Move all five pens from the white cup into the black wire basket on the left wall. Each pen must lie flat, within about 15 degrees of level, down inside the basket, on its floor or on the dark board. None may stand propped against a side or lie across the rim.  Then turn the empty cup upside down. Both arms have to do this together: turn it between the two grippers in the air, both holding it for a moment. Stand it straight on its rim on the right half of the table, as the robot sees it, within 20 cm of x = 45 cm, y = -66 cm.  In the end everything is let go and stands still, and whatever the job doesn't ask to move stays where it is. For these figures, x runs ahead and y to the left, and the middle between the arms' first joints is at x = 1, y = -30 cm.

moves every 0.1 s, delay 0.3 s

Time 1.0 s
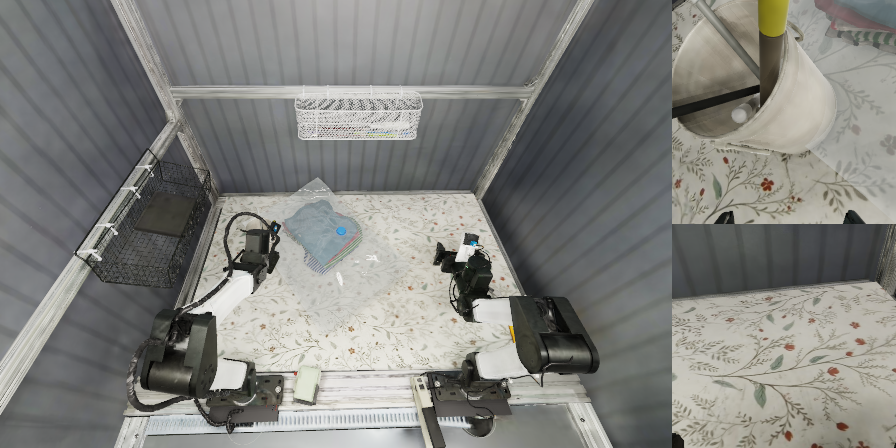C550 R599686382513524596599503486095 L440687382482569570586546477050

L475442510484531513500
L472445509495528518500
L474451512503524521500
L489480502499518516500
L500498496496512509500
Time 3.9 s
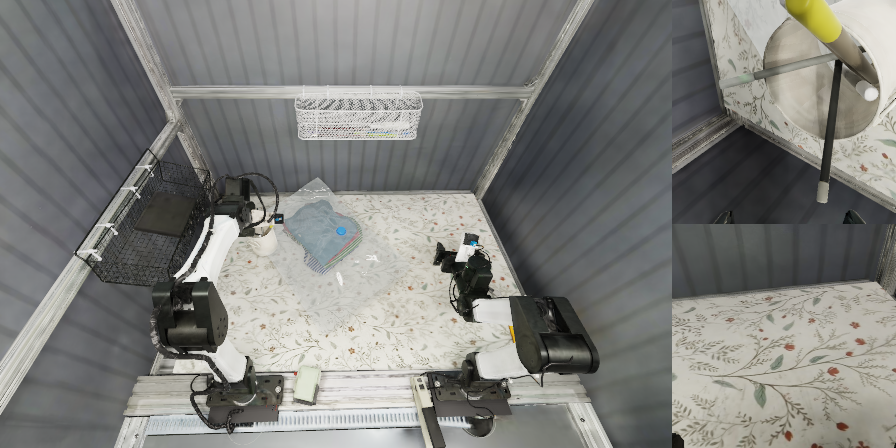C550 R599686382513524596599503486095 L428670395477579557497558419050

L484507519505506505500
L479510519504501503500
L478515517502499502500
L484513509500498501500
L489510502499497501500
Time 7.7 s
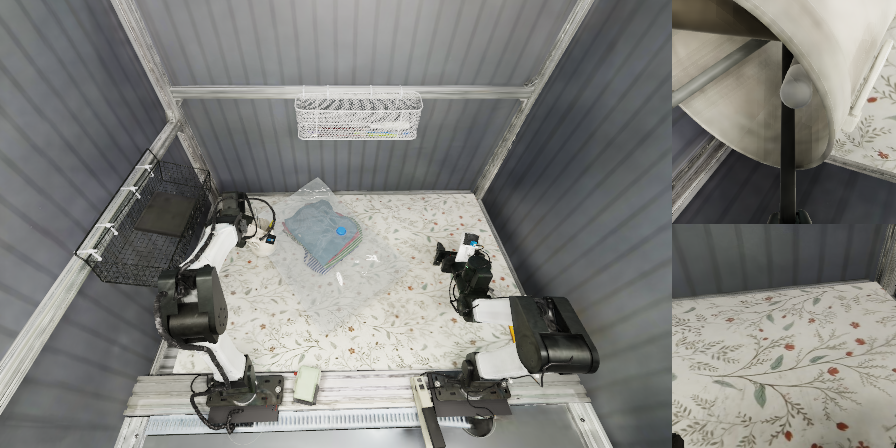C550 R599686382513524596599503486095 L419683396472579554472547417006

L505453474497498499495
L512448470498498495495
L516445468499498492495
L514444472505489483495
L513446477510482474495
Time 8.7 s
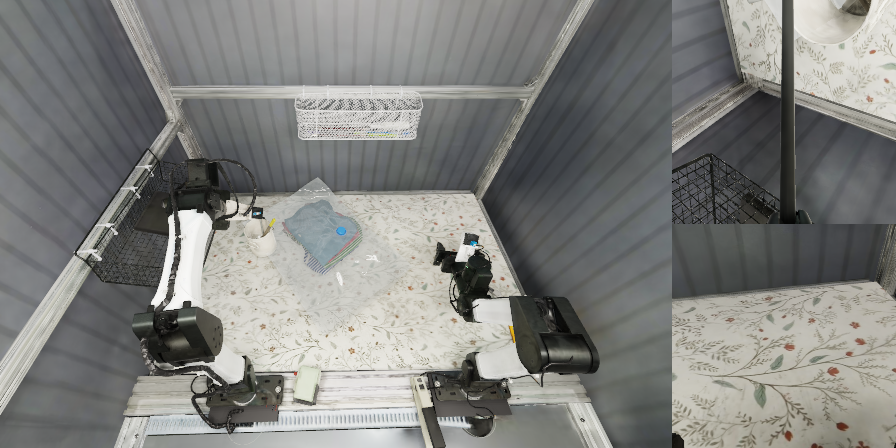C550 R599686382513524596599503486095 L418644384478578558499559420006

L476457488525470458495
L469467486523470458495
L465471485523469460495
L468491478515469463495
L473510471508471464495
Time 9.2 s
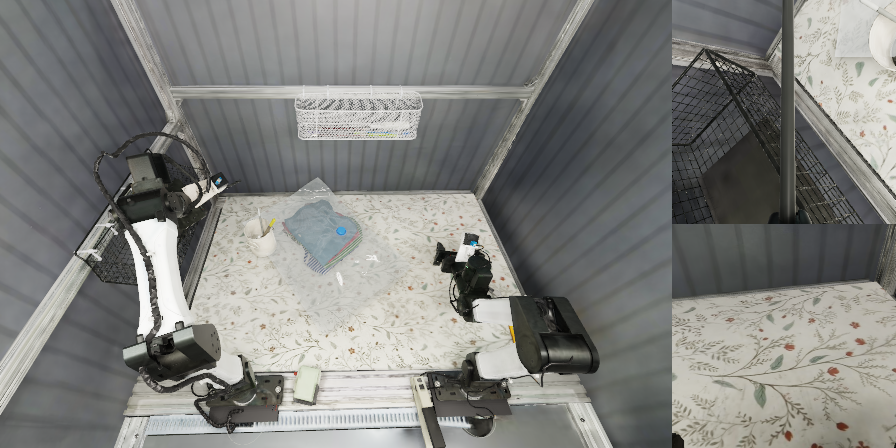C550 R599686382513524596599503486095 L407628377484569571558565450006

L479529474500476469495
L481540479495480472495
L484533491497488483495
L483523499500493492495
L485522502501496496495
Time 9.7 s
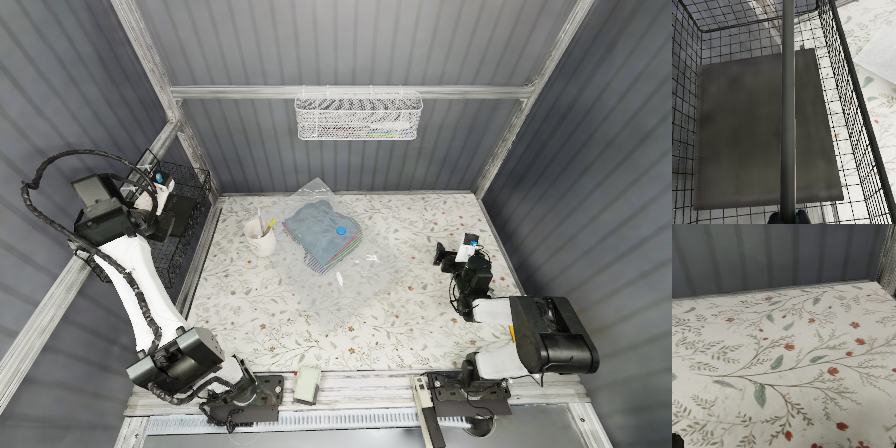C550 R599686382513524596599503486095 L391630366481568570592537489006

L487523502501497498495
L494520502500499497495
L499512502500499497495
L500500503
L501499502
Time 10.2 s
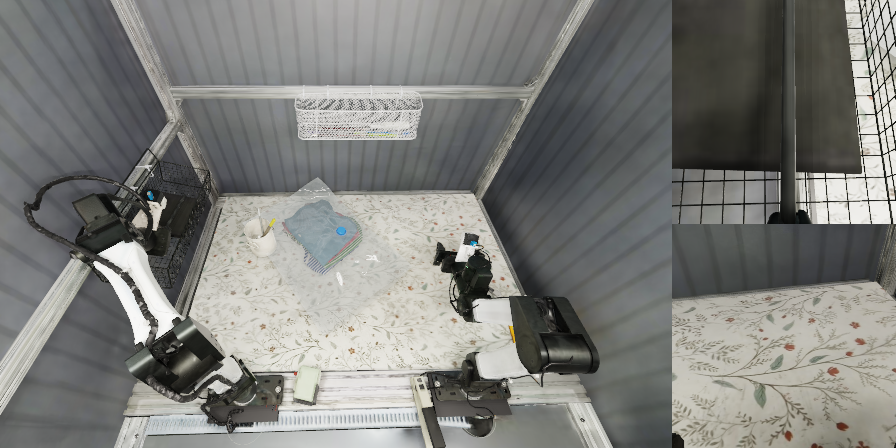C550 R599686382513524596599503486095 L386645362483576563597525497006

L501499502501500499518
L501499502501500499518
L501499502501500499515
L500498502
L500498502
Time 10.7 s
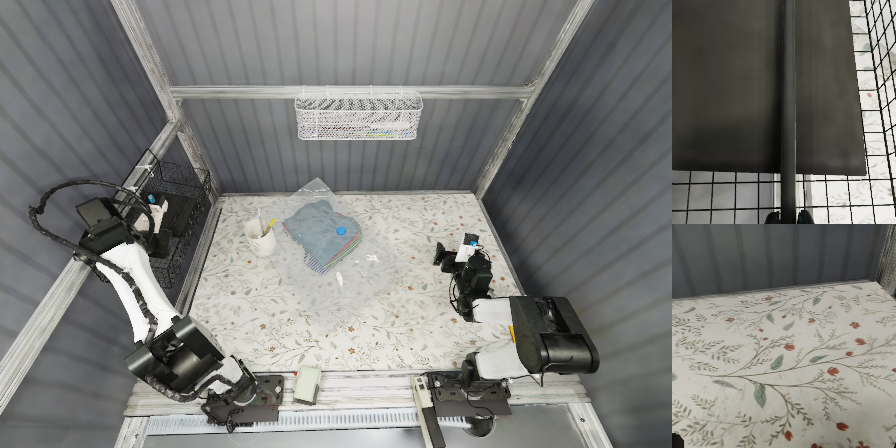C550 R599686382513524596599503486095 L385647362484576563597524497015

L500498502
L501498502
L500498502
L500498501
L500498501
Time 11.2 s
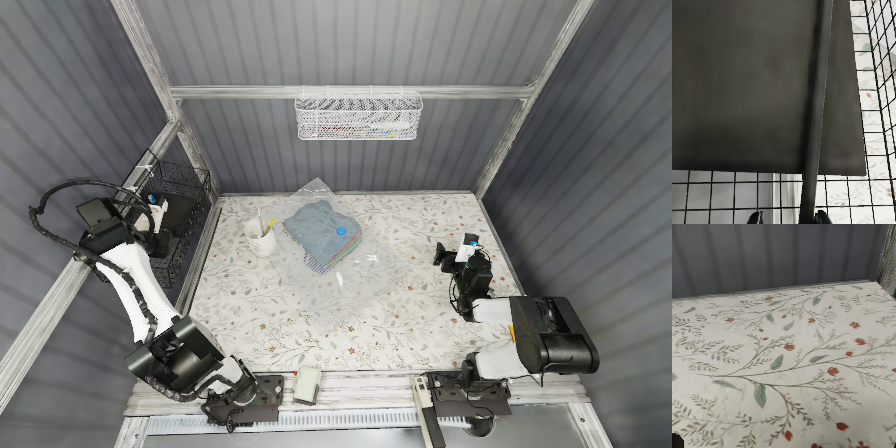C550 R599686382513524596599503486095 L386647362484576563597523497023

hold
hold
hold
hold
hold
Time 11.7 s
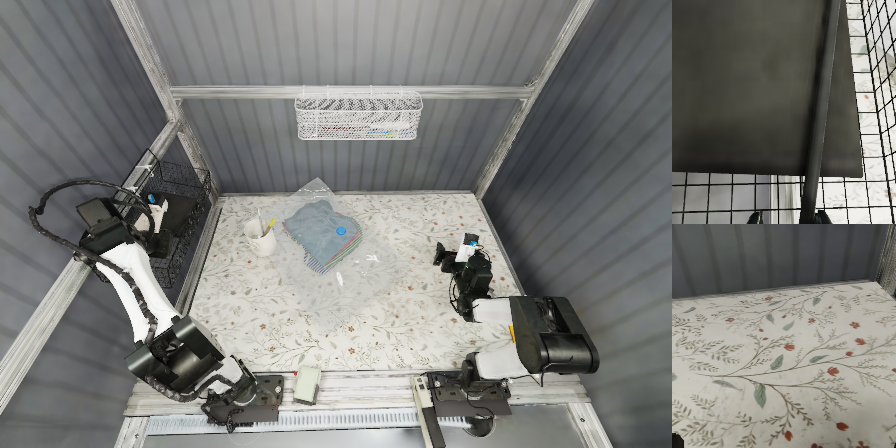C550 R599686382513524596599503486095 L386647362485576564597522497023

hold
hold
hold
hold
L505502492495498497500
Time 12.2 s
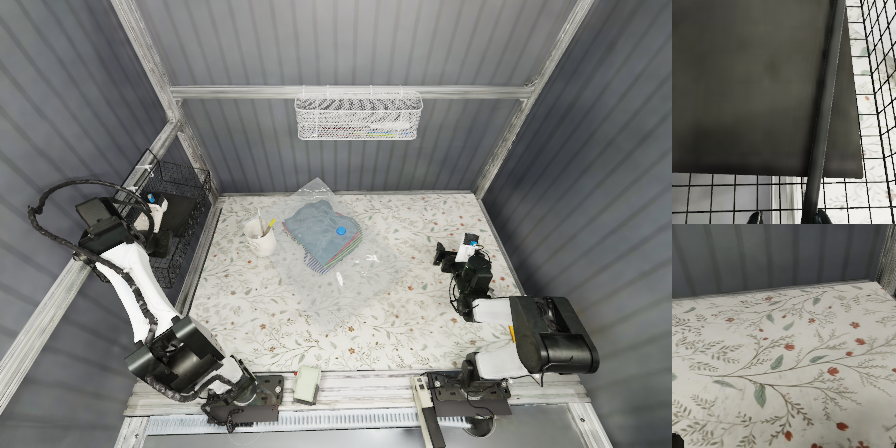C550 R599686382513524596599503486095 L386646362484575564597523497023

L510504483491496493500
L516495479487494491500
L519487478485492490500
L522478492485492490500
L525475505484492490500
L531478527488492492500
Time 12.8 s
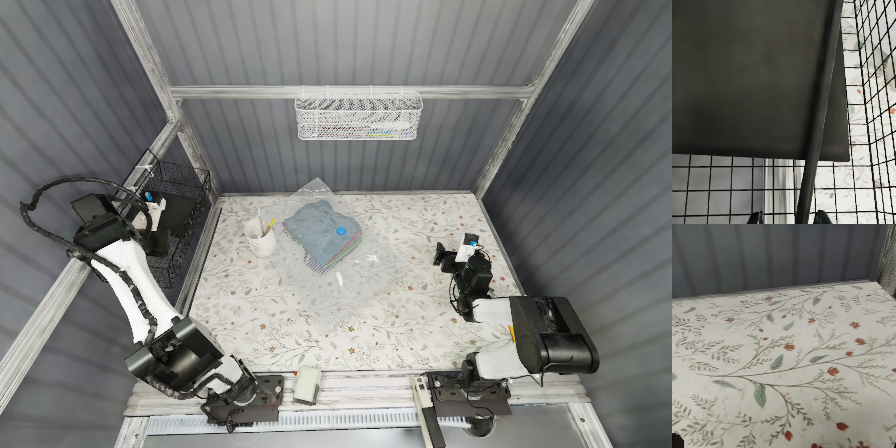C550 R599686382513524596599503486095 L387643360485578560598519499023

L533482540493490494500
L544497543495489495509
L549505544497488496509
L552528537491488495505
L549543534487488494500
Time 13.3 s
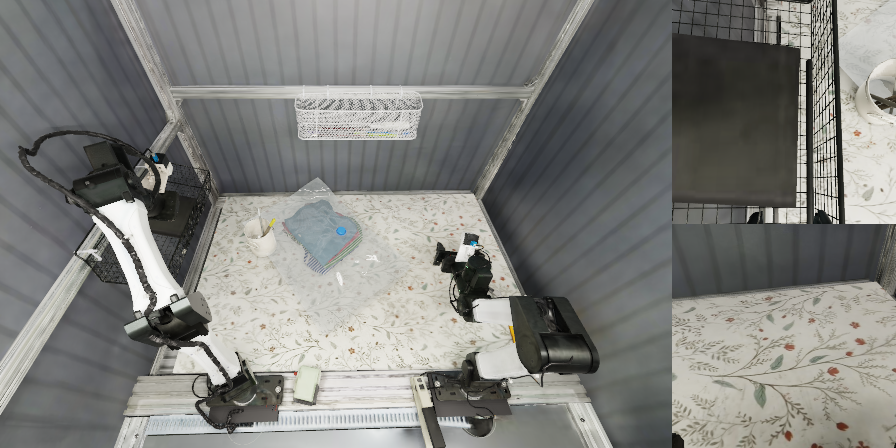C550 R599686382513524596599503486095 L398627374487581557599514502025

L539560534483487494500
L531567536483486494500
L527570532484487495500
L528568528485489495500
L525558517487492496500
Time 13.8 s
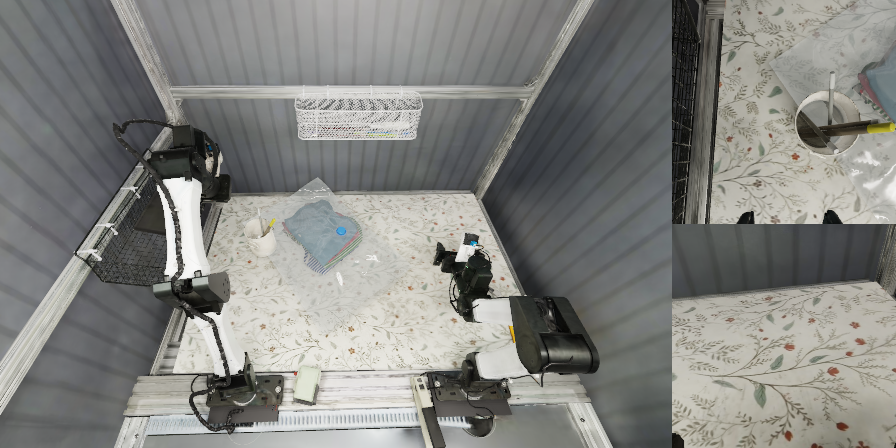C550 R599686382513524596599503486095 L422638392492587548600506506031

L521552511489494498500
L510538500490496500500
L503524494491498501500
L499512495495499502500
L499509494495500502500
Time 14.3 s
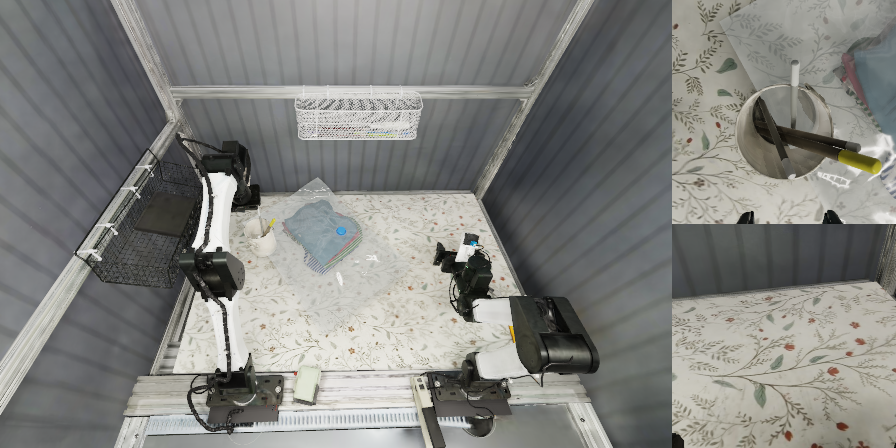C550 R599686382513524596599503486095 L433662400496595530599500514031

L499508494496500502500
L499508494496500502500
L499508494496500502500
L499507495496500502500
L499505496497500502500
L499503496497500502500
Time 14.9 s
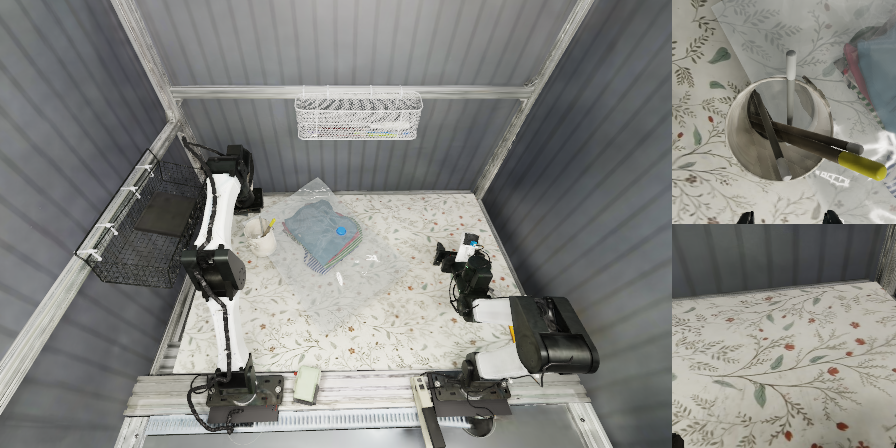C550 R599686382513524596599503486095 L433665400496596527599500514031

L499503497498500502500
L500503497
L500503498
L500501499
L500499499
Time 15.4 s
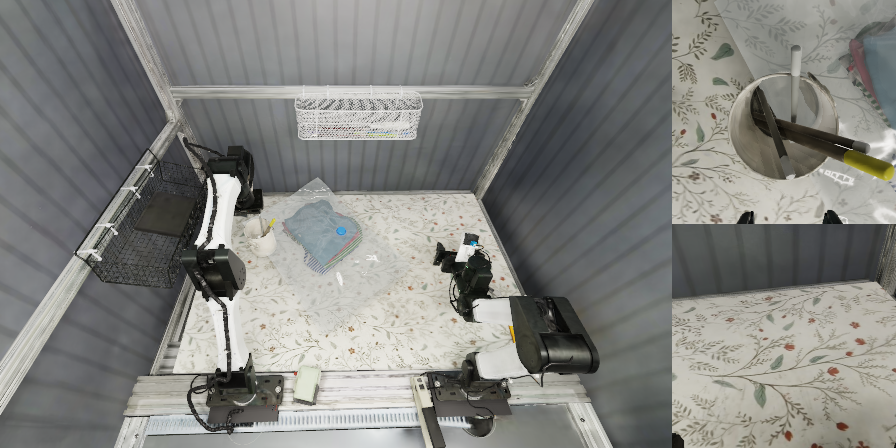C550 R599686382513524596599503486095 L433666400495597525599502515031

hold
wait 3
L506487523516514500522
L513476547533529499522
L519470545544539500512
L521459539552544500500
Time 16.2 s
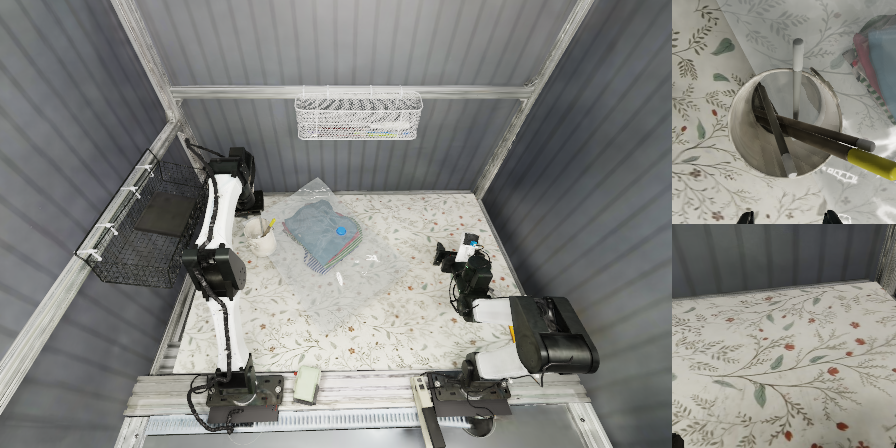C550 R599686382513524596599503486095 L433667399494597524599503514036

L522456527555545502500
L520455523558544503500
L521460517560544505500
L524462511561544506500
L522473506557540506500
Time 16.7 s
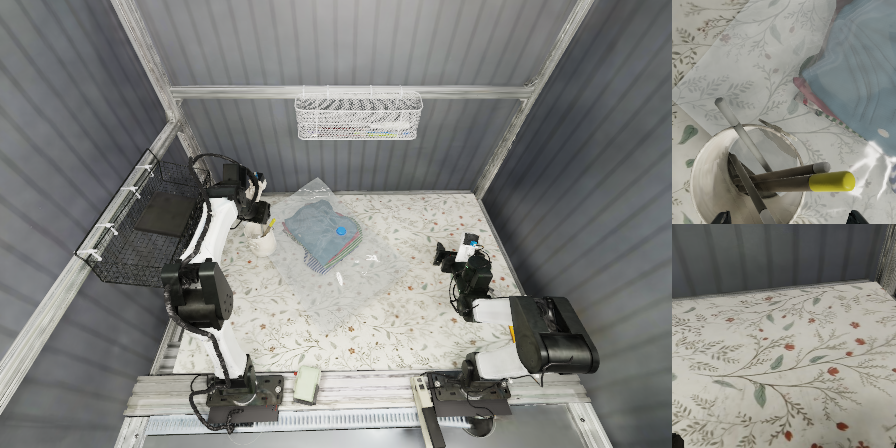C550 R599686382513524596599503486095 L440669402514582555596502473053

L519481500553537506500
L512492502540525505500
L506498506528515504500
L505493517522508503500
L504495523516506502500
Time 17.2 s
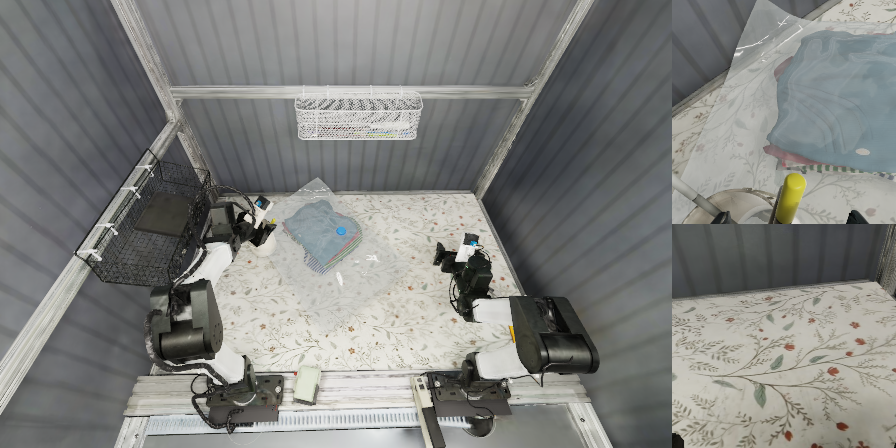C550 R599686382513524596599503486095 L445675399543550576577524441053

L504502522512505501500
L504506520509505501500
L505503514507505500500
L505500509505505500500
L504491506506505500500
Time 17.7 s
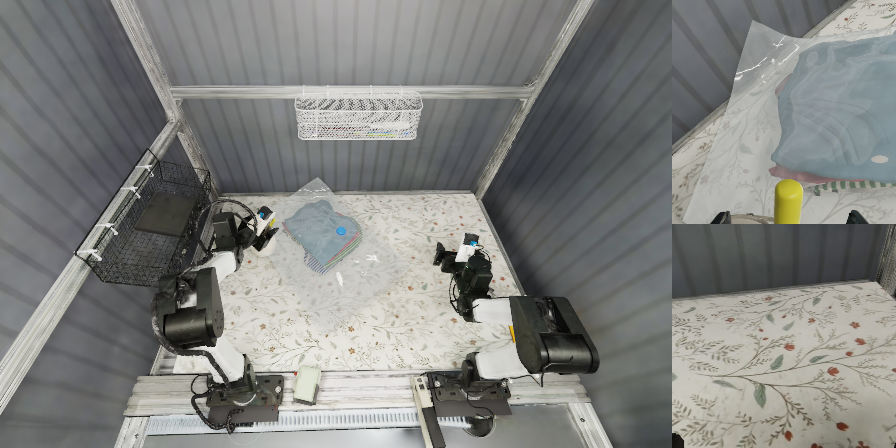C550 R599686382513524596599503486095 L446681403547540579573533440053

L504488506507504500500
L504487506507504500500
L503488506506504500500
L504489506506504500500
L504489506506504500500
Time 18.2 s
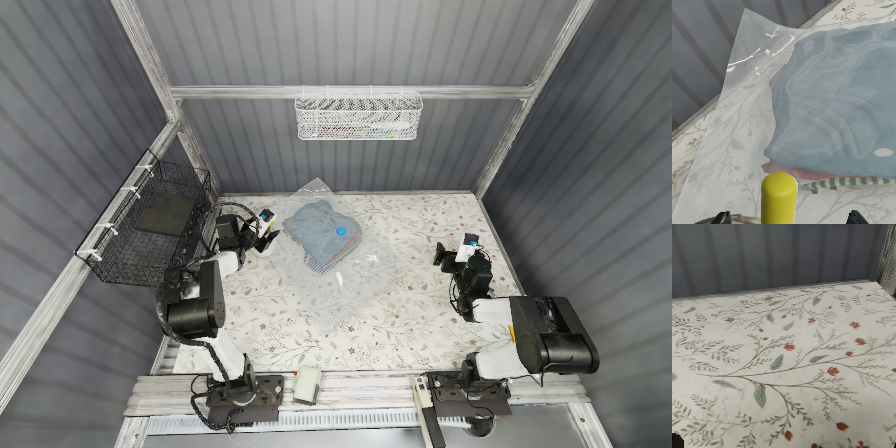C550 R599686382513524596599503486095 L446685404548540578572533439053

L503489505506503500500
L502492503504502500500
L501495502
L500498501
hold
